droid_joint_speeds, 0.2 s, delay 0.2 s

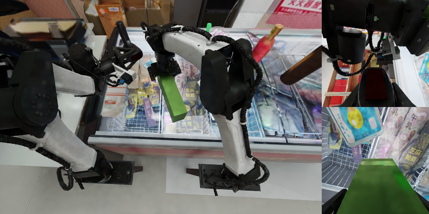R joints 32 135 117 -66 3 13, 416 20 42, 12 1 -99, 33 -94 3, 90. L joints 9 107 44 58 64 92, 428 145 165, 57 -82 -4, -6 1 -100, 43. Camera 23 10 545, 42 3 -90, 4 -100 -2

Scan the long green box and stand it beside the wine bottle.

[0.02, 0.00, 0.00, 0.02, 0.00, -0.01, 0.46, 0.00, 0.00, 0.00, 0.00, 0.00, 0.00, 0.79]
